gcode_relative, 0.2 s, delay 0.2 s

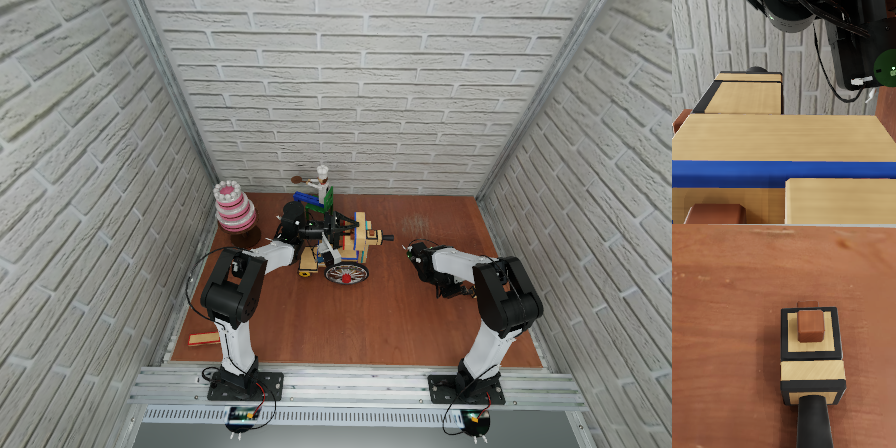R 295 -358 56, 11 -80 -59, -99 -10 -5, 49. L 372 9 235, -1 -100 2, 0 -2 -100, 63. Camera -115 67 889, 62 0 -79, 1 -100 1

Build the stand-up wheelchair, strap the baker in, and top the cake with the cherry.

T1 G91 G1 X0.2 Y0.1 Z-0.1 A-0.4 B0.0 C-0.1 S49.8
T2 G91 G1 X0.0 Y0.0 Z0.0 A0.0 B0.0 C0.0 S22.3
